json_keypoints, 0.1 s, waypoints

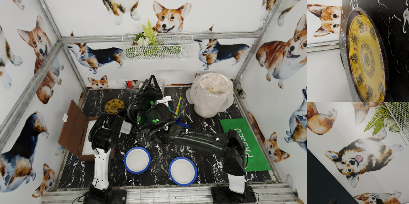R 339 73 462, 97 -10 21, 23 59 -77, 35. L 491 279 54, 77 53 -35, -29 -20 -94, 28. Camera -128 69 894, 63 -1 -77, -3 -100 -1
{"right": {"points": [222.6, 85.6, 436.6, 333.0, 57.2, 483.1, 345.6, 89.8, 440.7]}, "left": {"points": [398.9, 214.8, 96.0, 484.2, 274.1, 31.3, 497.9, 283.8, 75.8]}}

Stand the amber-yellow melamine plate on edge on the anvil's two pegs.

{"right": {"points": [222.4, 84.9, 436.0, 332.9, 56.7, 482.5, 345.4, 89.3, 439.8]}, "left": {"points": [407.0, 216.9, 88.7, 486.4, 272.9, 14.4, 503.6, 284.7, 56.7]}}
